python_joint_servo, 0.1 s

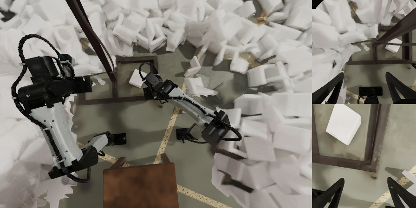R joints 43 91 71 -54 4 35, 258 -37 114, 24 13 -96, 13 -99 -10, 93. L joints 12 78 98 -83 5 12, 279 303 296, 46 0 -89, -2 -100 -2, 94. Camera 55 2 876, 17 -5 -98, -8 -100 4
right.servo_j([0.743, 1.595, 1.237, -0.948, 0.063, 0.617])
right.gripper.move(0.093)
left.servo_j([0.213, 1.362, 1.709, -1.456, 0.095, 0.216])
left.gripper.move(0.094)

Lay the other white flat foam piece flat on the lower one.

right.servo_j([0.738, 1.441, 1.219, -0.905, 0.014, 0.403])
right.gripper.move(0.094)
